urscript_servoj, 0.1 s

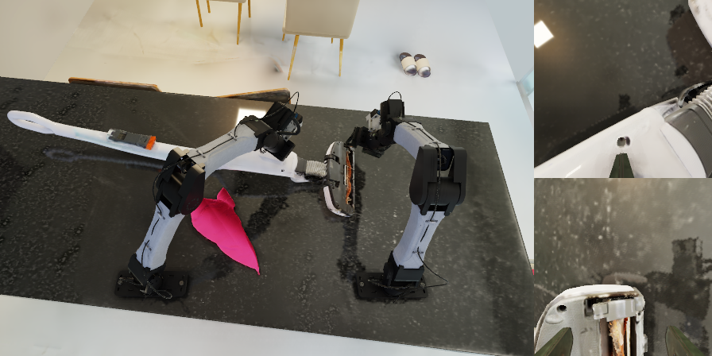R joints 0 114 81 -34 -20 15, 456 -295 74, 37 34 -87, -12 -90 -41, 70. L joints -43 130 115 -44 -1 0, 413 -36 113, 38 -34 -86, -68 -74 -1, 0. Camera -198 28 989, 50 -1 -87, 0 -100 1
servoj([-0.0076, 1.9947, 1.4170, -0.5993, -0.3555, 0.2671]) # right
rq_move(63) # right
servoj([-0.7508, 2.2718, 1.9992, -0.7705, -0.0141, -0.0021]) # left
rq_move(255) # left

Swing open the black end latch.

servoj([0.0011, 2.0121, 1.4280, -0.5836, -0.3297, 0.2741]) # right
servoj([-0.7552, 2.2972, 1.9701, -0.7932, -0.0010, 0.0023]) # left
